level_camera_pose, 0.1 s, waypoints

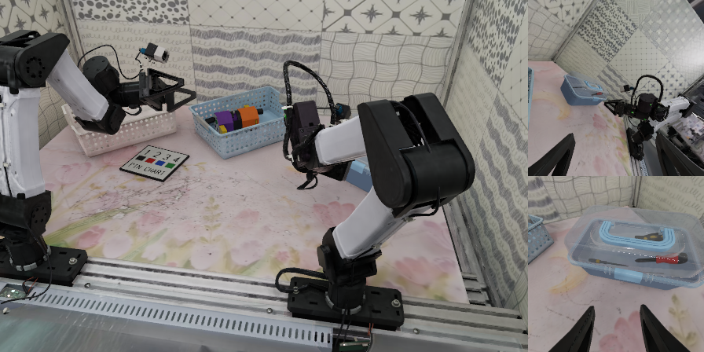R 164 512 765, 47 51 72, 84 1 -55, 50. L -184 397 885, 99 -13 -7, -13 -67 -73, 85. Camera 638, 0 59 81, 100 0 0
R541628441547551572584501445050 L454599471599487493487433427085

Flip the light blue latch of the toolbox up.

R542628440549553570582499443050 L454599471599488494487433427086
